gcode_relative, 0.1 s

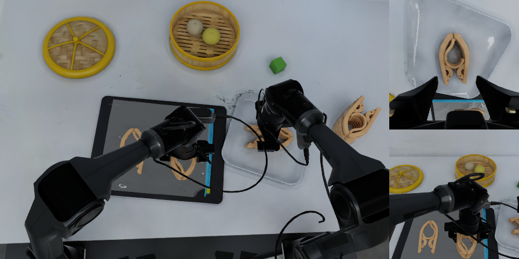R 299 -206 62, -2 2 -100, -100 5 3, 84. L 243 3 46, -2 1 -100, 4 100 0, 68. Camera 3 26 901, 34 -6 -94, -3 -100 5

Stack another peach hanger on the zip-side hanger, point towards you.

T1 G91 G1 X0.0 Y0.0 Z0.0 A0.0 B0.0 C0.0 S85.6
T2 G91 G1 X0.5 Y-0.1 Z0.4 A0.2 B0.0 C-0.1 S61.7
